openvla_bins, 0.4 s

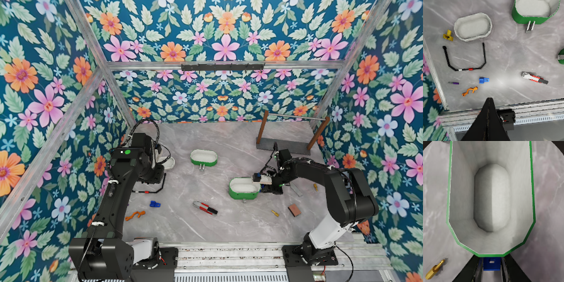R 243 229 909, -49 54 68, 1 -78 63, 24. L -224 148 761, 5 41 91, 99 12 -11, 0. Camera 888, -1 -63 -78

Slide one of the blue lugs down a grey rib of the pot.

127 131 131 128 128 128 0 128 128 128 128 128 128 0
